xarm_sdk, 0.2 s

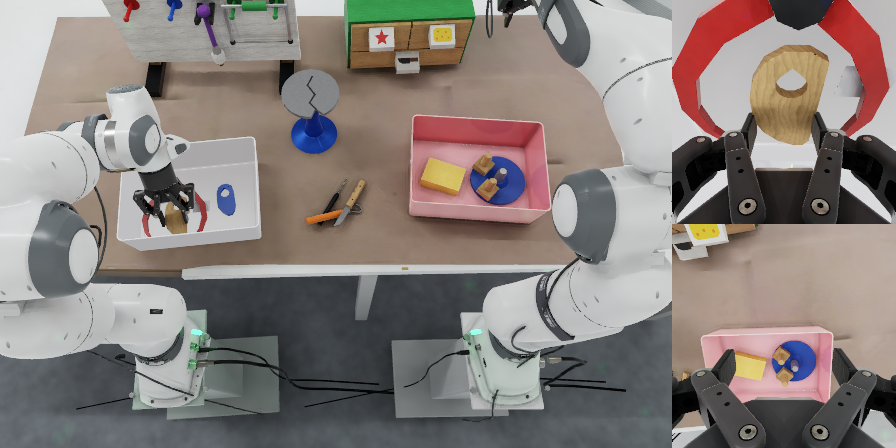R 547 -395 356, 6 -2 -100, -11 -99 2, 87. L 269 391 19, -46 -7 -88, 14 -99 0, 52. Camera -192 -12 1110, 38 1 -92, 0 -100 -1
right.set_servo_cartesian([546.7, -395.4, 355.6, 179.1, -3.4, -6.2])
right.set_gripper_position(849)
left.set_servo_cartesian([268.6, 391.5, 19.3, 180.0, 27.9, 8.2])
left.set_gripper_position(509)

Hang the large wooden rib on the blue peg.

right.set_gripper_position(850)
left.set_servo_cartesian([271.4, 390.2, 40.8, 180.0, 28.2, 8.7])
left.set_gripper_position(114)
